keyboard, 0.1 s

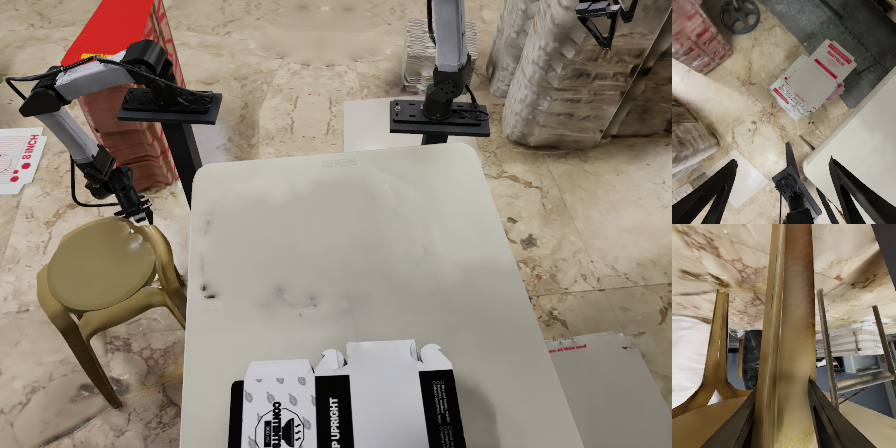R -530 1254 889, 40 64 -66, 88 -5 48, 42. L 479 542 817, 38 87 -31, -61 -1 -79, 92. Camera 1597, 0 80 60, 100 -1 0

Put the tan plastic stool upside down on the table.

R> x42
